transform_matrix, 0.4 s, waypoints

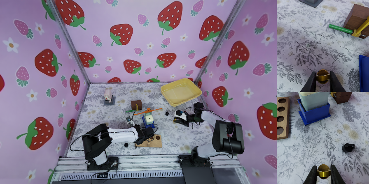R 269 -229 85, 24 72 -65, 96 -26 6, 22. L 221 118 80, 70 29 -65, 44 -89 7, 22. Camera -128 76 911, 64 -2 -77, -3 -100 0
right matrix: 0.123 0.964 0.236 0.269 0.638 -0.259 0.725 -0.229 0.760 0.062 -0.647 0.085; gripper: 0.022
left matrix: 0.562 0.443 0.698 0.221 0.339 -0.893 0.294 0.118 0.754 0.071 -0.653 0.080; gripper: 0.022

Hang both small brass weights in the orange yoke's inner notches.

right matrix: -0.111 0.990 -0.083 0.337 0.636 0.135 0.759 -0.183 0.763 0.032 -0.645 0.145; gripper: 0.012
left matrix: 0.631 0.012 0.776 0.221 0.040 -0.999 -0.017 0.131 0.775 0.042 -0.631 0.116; gripper: 0.011
